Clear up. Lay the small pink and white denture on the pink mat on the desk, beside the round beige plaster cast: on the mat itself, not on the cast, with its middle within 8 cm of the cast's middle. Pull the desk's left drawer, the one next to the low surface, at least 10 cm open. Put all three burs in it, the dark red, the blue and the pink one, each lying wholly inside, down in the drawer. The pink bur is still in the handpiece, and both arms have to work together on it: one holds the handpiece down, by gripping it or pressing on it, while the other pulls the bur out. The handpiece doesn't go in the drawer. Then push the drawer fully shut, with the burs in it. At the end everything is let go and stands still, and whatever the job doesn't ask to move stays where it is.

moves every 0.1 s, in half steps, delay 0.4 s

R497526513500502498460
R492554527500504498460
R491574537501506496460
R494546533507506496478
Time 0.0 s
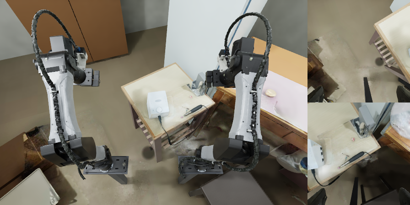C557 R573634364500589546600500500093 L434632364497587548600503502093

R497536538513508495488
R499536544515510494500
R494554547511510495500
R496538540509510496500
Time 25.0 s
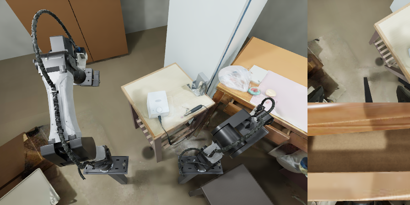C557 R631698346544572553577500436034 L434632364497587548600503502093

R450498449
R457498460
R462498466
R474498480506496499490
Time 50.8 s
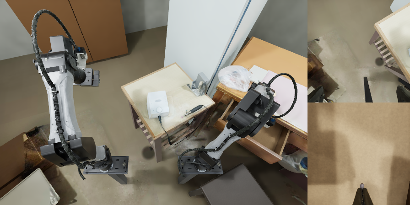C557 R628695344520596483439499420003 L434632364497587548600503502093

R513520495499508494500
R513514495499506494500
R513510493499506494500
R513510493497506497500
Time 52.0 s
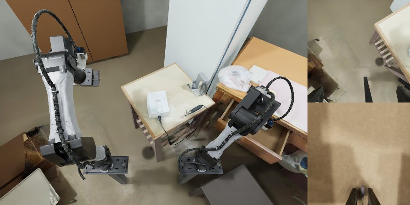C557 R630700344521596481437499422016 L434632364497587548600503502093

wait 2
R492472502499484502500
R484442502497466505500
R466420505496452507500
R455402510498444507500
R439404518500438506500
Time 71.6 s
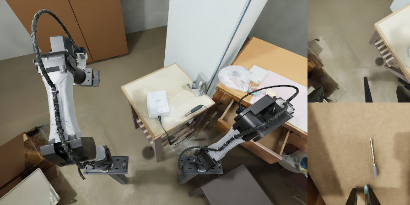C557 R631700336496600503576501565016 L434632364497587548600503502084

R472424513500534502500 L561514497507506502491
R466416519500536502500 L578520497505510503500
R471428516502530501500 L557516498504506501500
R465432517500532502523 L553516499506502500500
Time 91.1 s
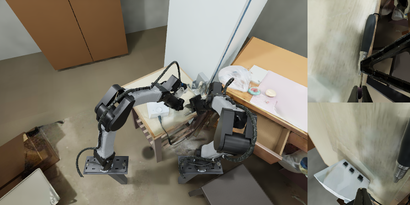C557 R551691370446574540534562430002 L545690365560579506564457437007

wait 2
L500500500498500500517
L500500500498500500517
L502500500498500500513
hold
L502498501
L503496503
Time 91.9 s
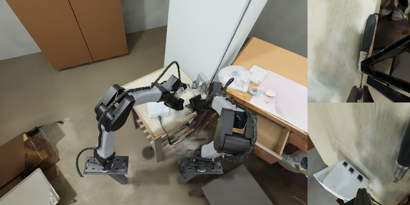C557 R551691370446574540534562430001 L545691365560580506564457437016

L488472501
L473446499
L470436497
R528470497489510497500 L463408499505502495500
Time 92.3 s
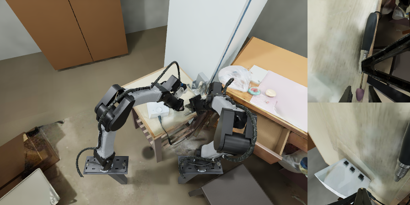C557 R550691370445574540533563429001 L545691365560580506565457437023

R556440494478520495500 L458394496507504494500
R576428482471526493500 L453398494505504497500
R578438465467526492500 L452406492503504497500
R564464442463522493500 L458422488
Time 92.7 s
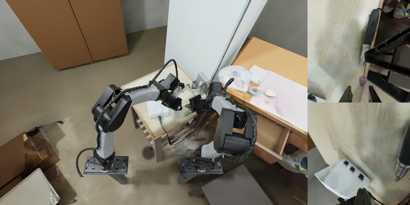C557 R550691369445574539533562429001 L541687364558581505566456439023

R561474431462522495500 L472452487500506500500
R564472430463522493500 L484472488500506502500
R564470434467522492500 L494486491500506500500
R564470434467522492500 L497486495
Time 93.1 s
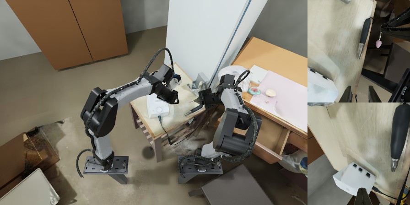C557 R562680371452578540524556421001 L535673365560579507566456439023

R563474430467522492500 L500484498503504497500
R559478431467522494500 L500484500505504497500
R561480431467522492500 L502484501505504497500
R562482428465522493500 L502484501
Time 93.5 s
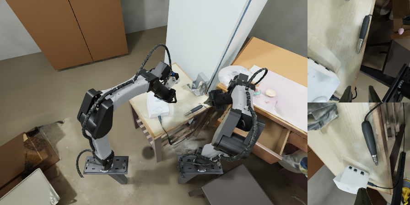C557 R573675364459584535514544411001 L532670364559580505566456439023

R559484433467522494500 L500486502
R561486431467522494500 L500492502
R562486428467524494500
R559486433467522494500
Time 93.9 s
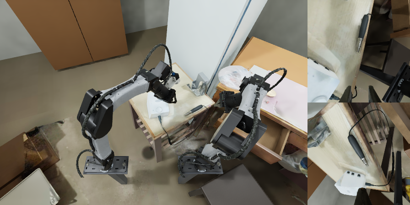C557 R584670356467589531503534406001 L532669363560580505564456437023

R564488434469524493500
R564492434469524493500
R562496436469524493500
R566510444469526492500
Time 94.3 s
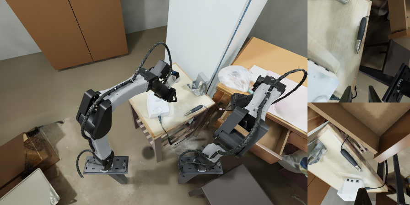C557 R596667349475593526490524404001 L532667364561579506563456436023

R568524451469528492500
R564528459473528492500
R547546484474530488500
R533562508478532485500
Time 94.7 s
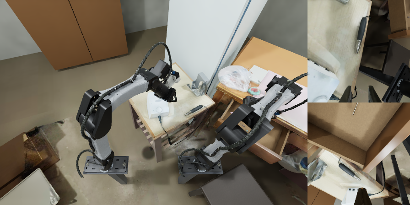C557 R607666342483596520478516404001 L532667364561579506563456436023

R519570518478532485500
R512584522478536485500
R514584521479538483500
R515578517481536482500
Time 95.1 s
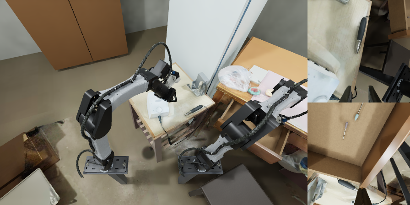C557 R615671338488599512466507406001 L532667364561579506563456436023

R518568512483534484500
R518558506485530483500
R515550500486526485500
R511536495487520489500
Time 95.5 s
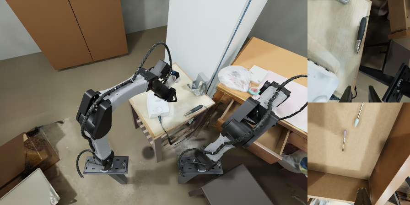C557 R615684343495600504454501411001 L532667364561579506563456436023

R508532492487518491500
R508530490487516491500
R503530487486514493500
R501530487486512495500
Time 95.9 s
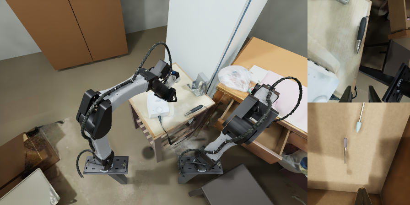C557 R616691346500600502445502417001 L532667364561579506563456436023

R502528485486512495500
R500528484486512495500
R500526484486510495500
R500520484486508495500
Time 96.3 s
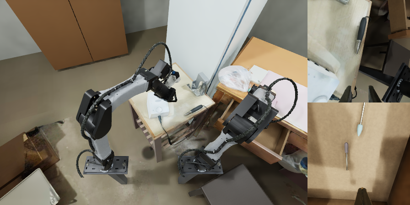C557 R617694346503600501441503419001 L532667364561579506563456436023

R500516484487506497500
R499512482487506497500
R497512480487504499500
R497510480487504499515
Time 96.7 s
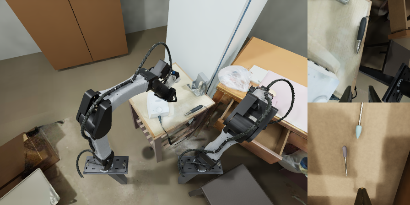C557 R617697347504600500438503421001 L532667364561579506563456436023

R497510480487504499515
R496510483489504499510
R495506487492502500500
R496502491
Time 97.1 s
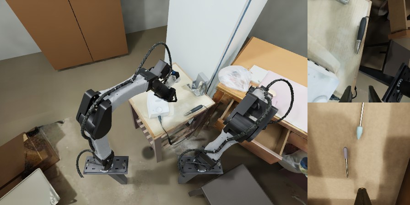C557 R617697347505600500438503422003 L532667364561579506563456436023

R499500494
R497500497
hold
hold
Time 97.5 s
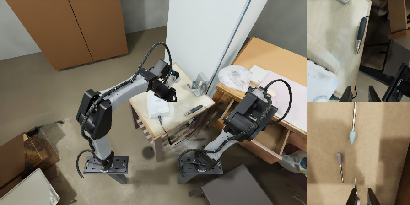C557 R617698345506600495436500423015 L532667364561579506563456436023

hold
hold
hold
R500476500505486497500
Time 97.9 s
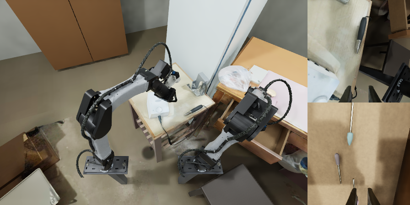C557 R617698344506600494436499423015 L532667364560579506563456436023

R500452500511472493500
R501430498515460488500
R503414495521452484500
R501412489520448482500
R500420484516446483500
R497426480514446484500
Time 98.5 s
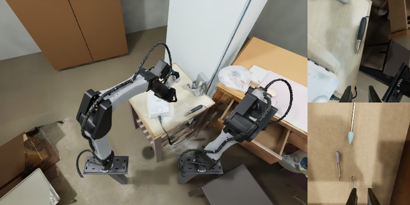C557 R617694344508600497443502418015 L532667364560579506564456436023

R498428476514444482500
R498432469513444480500
R497434466515444478500
R498440459514444476500
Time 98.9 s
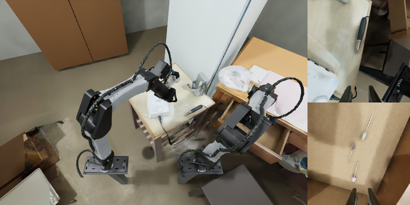C557 R617683342517598507461513409015 L532667364560579506564456436023

R497446457514442474500
R498458453511442472495
R498466453511440470495
R496486453510440468494
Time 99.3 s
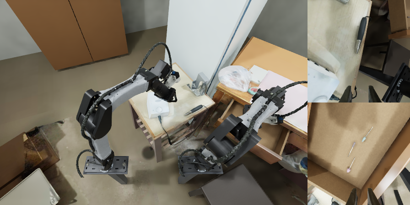C557 R617672334523596518486521403015 L532667364560579506564456436023

R497500457511438464495
R500516467512436460495
R509520477513436453495
R517524487514436449500
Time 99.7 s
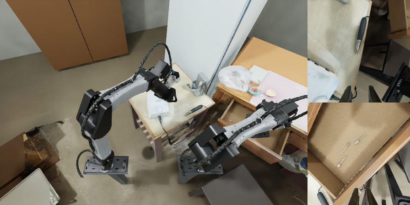C557 R617669322529592525508524403009 L532667364560579506564456436023

R523526494513436445500
R528528503512438441500
R531530508511440437500
R533526516508444436506
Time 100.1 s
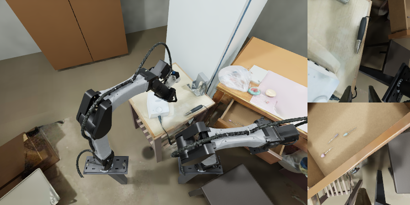C557 R613676313531589533527525407000 L532667364560579506564456436023

R538516519506450436500
R540504521507456440500
R539486517505468449500
R537484515505474455500
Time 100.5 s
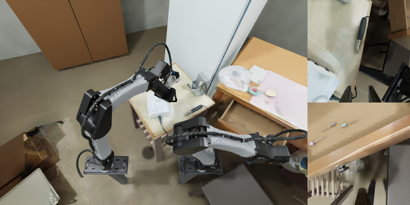C557 R612687310534583544550524416000 L532667364560579506564456436023

R533486516506478459500
R527492516507480465500
R526492514506482467500
R528488513506484467500
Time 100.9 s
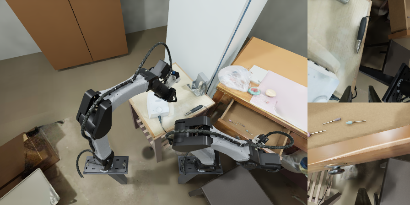C557 R614693311540576551566515426000 L532667364560579506564456436023

R526488514506484467500
R524490514507484469500
R524484512505486472500
R523478510506490474500
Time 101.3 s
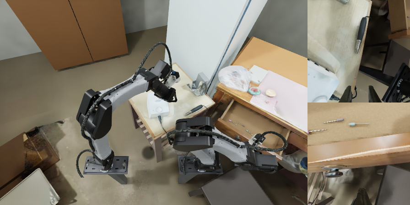C557 R615696312543573554571509431000 L532667364560579506564456436023

R523472509506492476500
R521472509507492480500
R518474508506492482500
R518474508506494482500
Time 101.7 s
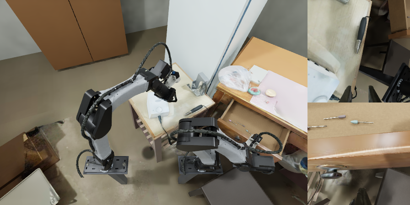C557 R615698313543571556575507434000 L532667364560579506564456436023

R516478506504494484500
R512482505503496489500
R507490502502498493500
R502494501
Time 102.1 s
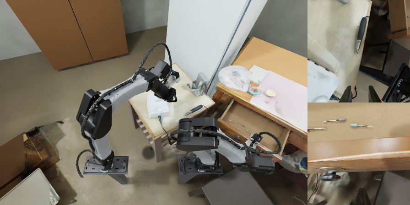C557 R616698313545569557576504435000 L532667364560579506564456436023

hold
hold
hold
hold
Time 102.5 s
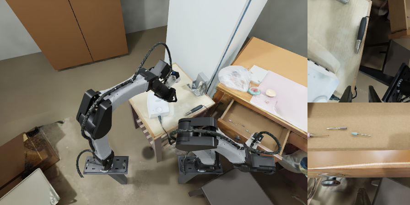C557 R618695314548565559577501437000 L532667364560579506564456436023

hold
R509502510
R518502522
R529502534
R540502535
R556500541498508500500
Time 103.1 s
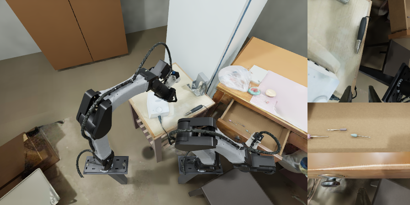C557 R618695314548564559577500437000 L532667364560579506564456436023

R571494552499510496500
R574484545500510492500
R587470550502512483500
R595464554501512481500
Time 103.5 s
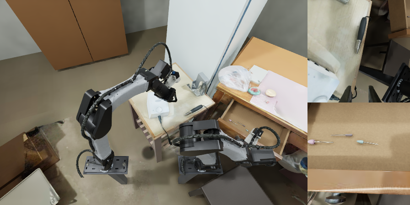C557 R619696320544566561580503439000 L532667364560579506564456436023

R589464549501510481500
R595462556503510479500
R596462560505510478500
R589464556505508480500
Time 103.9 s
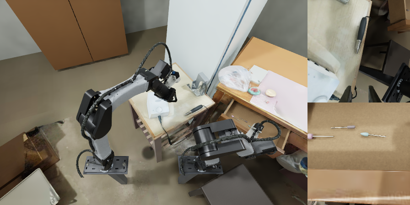C557 R624700328539570560579507439000 L532667364560579506564456436023

R592460559505508478500
R589460556505510480500
R587462558505508480500
R575462543507508480500
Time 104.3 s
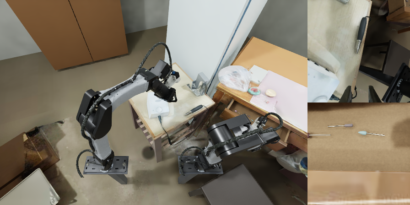C557 R632700338539571559579506439000 L532667364560579506564456436023

R570462538507508478500
R563464535505508480500
R561466538506506482500
R559466536506506482500
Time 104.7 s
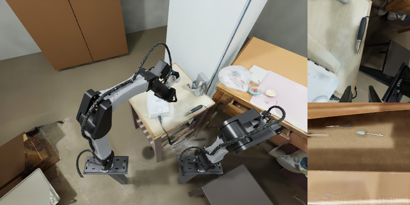C557 R638700344539571558579506439000 L532667364560579506564456436023

R556466531506506482500
R553466530506506482500
R553468528506506482500
R553468530506506482500
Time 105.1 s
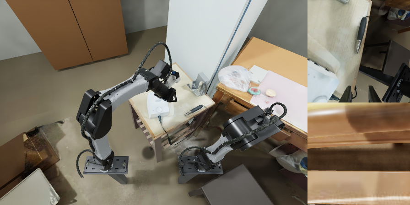C557 R643700348541571558578506438000 L532667364560579506564456436023

R551468528505506480500
R548468525505506480500
R544468520506506482500
R541468516506504482500
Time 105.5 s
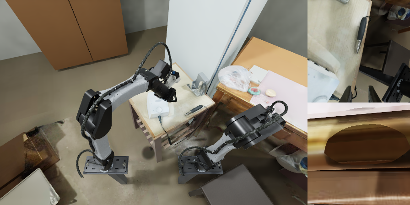C557 R645700350541571558578506438000 L532667364560579506564456436023

R539468515506504482500
R539468515506504482500
R539468515506504482500
R537468515506504484500
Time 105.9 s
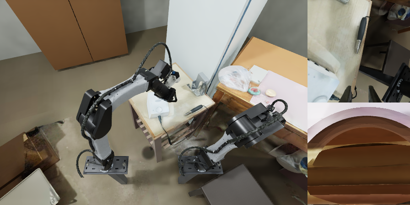C557 R646700351541570558578505438000 L532667364560579506564456436023

R530470513505502486500
R521476511505502488500
R512484507504500493500
R512484507504500493500
R512484507504500493500
